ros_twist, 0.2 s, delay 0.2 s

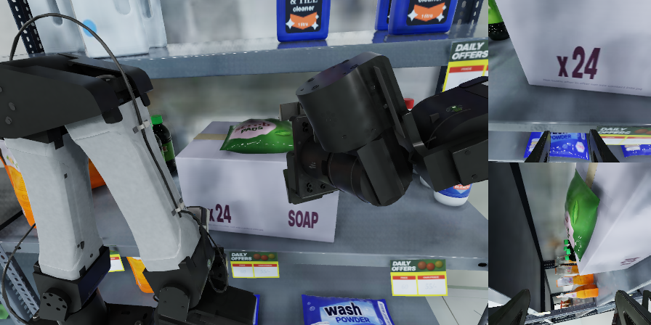R 144 -6 253, 88 43 -21, -19 -9 -98, 84. L 153 148 26, 95 4 -30, 4 -100 0, 40. Camera -249 1 419, 89 14 -44, 13 -99 -6

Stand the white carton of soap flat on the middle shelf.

finished: true
